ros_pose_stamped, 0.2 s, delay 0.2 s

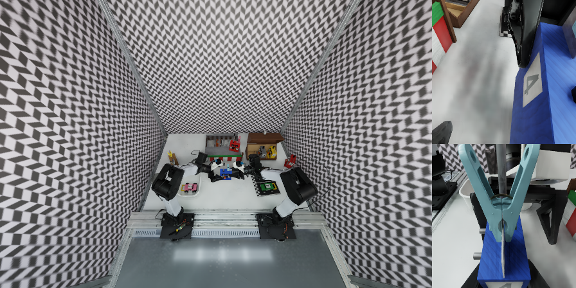R 266 -33 116, -1 96 -29, 100 1 -2, 34. L 289 36 77, 3 -86 -51, -98 -13 16, 104. Camera -112 59 896, 63 1 -77, 0 -100 -1
right_pose: {position: {x: 0.2664, y: -0.0328, z: 0.1161}, orientation: {x: -0.570, y: -0.564, z: -0.415, w: 0.430}}
right_gripper: {position: 0.0339}
left_pose: {position: {x: 0.2895, y: 0.0359, z: 0.0774}, orientation: {x: 0.677, y: -0.542, z: 0.325, w: 0.377}}
left_gripper: {position: 0.1041}

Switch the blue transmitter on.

right_pose: {position: {x: 0.2667, y: -0.0329, z: 0.1157}, orientation: {x: -0.570, y: -0.564, z: -0.415, w: 0.430}}
right_gripper: {position: 0.0000}
left_pose: {position: {x: 0.2991, y: 0.0186, z: 0.0841}, orientation: {x: 0.676, y: -0.544, z: 0.337, w: 0.365}}
left_gripper: {position: 0.1046}
